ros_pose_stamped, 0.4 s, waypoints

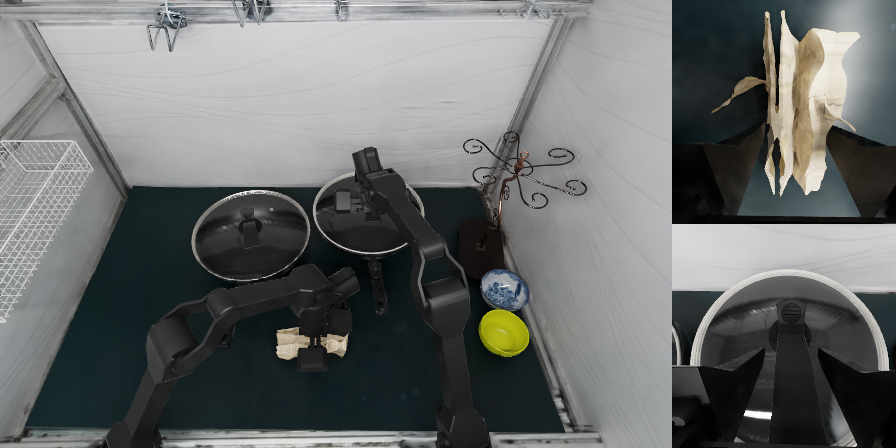R 562 -173 145, 59 -3 -80, -2 -100 2, 61. L 240 -22 25, -2 4 -100, -100 -1 2, 64. Camera -136 -66 890, 65 -2 -76, -2 -100 0
right_pose: {position: {x: 0.5625, y: -0.1733, z: 0.1448}, orientation: {x: 0.950, y: -0.007, z: 0.313, w: 0.015}}
right_gripper: {position: 0.0607}
left_pose: {position: {x: 0.2397, y: -0.0217, z: 0.0254}, orientation: {x: -0.710, y: 0.703, z: 0.021, w: 0.004}}
left_gripper: {position: 0.0638}

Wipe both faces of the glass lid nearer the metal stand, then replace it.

right_pose: {position: {x: 0.5601, y: -0.1727, z: 0.1495}, orientation: {x: 0.950, y: -0.006, z: 0.312, w: 0.016}}
right_gripper: {position: 0.0605}
left_pose: {position: {x: 0.2404, y: -0.0226, z: 0.0316}, orientation: {x: -0.711, y: 0.703, z: 0.020, w: 0.004}}
left_gripper: {position: 0.0641}
